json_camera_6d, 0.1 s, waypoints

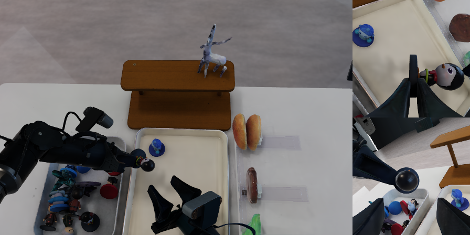R -23 146 731, -59 -62 52, 76 -22 61, 52. L -105 91 763, 69 21 70, 66 23 -72, 7. Camera 866, -4 -53 -85
{"right": {"position": [-0.023, 0.146, 0.731], "rotation": [0.266, -0.756, -0.598, 0.761, -0.217, 0.612], "gripper": 0.052}, "left": {"position": [-0.105, 0.091, 0.763], "rotation": [0.315, -0.949, -0.021, 0.655, 0.234, -0.718], "gripper": 0.007}}

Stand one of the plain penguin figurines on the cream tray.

{"right": {"position": [-0.024, 0.145, 0.733], "rotation": [0.267, -0.755, -0.599, 0.757, -0.220, 0.615], "gripper": 0.052}, "left": {"position": [-0.097, 0.094, 0.761], "rotation": [0.280, -0.960, 0.015, 0.639, 0.175, -0.749], "gripper": 0.000}}
